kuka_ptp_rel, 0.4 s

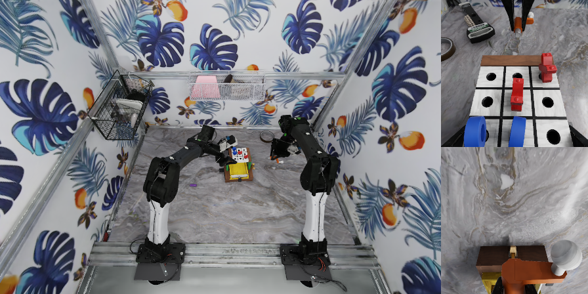R joints 6 129 124 -85 -15 92, 433 -216 126, -3 27 -96, -100 -7 1, 17. L joints -22 118 92 -24 50 44, 417 -7 157, 8 -86 -50, -100 -9 0, 79. Camera -137 54 907, 63 0 -78, 1 -100 0

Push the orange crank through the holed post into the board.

R: PTP_REL {A1 0.00, A2 -0.09, A3 -0.09, A4 0.06, A5 0.00, A6 0.00}
R: GRIP(2.7)
L: PTP_REL {A1 0.00, A2 0.05, A3 -0.19, A4 0.19, A5 0.00, A6 0.00}
L: GRIP(65.8)
